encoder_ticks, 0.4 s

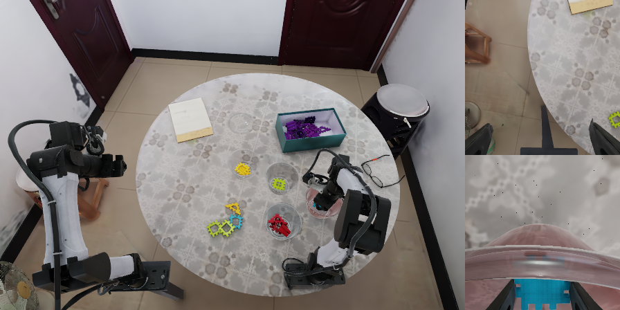R joints -18 93 55 -52 -2 -62, 253 -385 45, 2 3 -100, 70 -72 -1, 50. L joints 13 77 99 -85 7 10, 271 356 319, 47 -1 -88, 2 -100 3, 92. Camera -136 -34 980, 56 0 -83, -2 -100 -2
1843,3108,2671,1461,2028,1344,50,2200,2925,3178,1077,2132,2166,92

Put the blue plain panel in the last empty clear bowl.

1844,3105,2670,1463,2010,1343,38,2200,2925,3178,1077,2132,2166,92
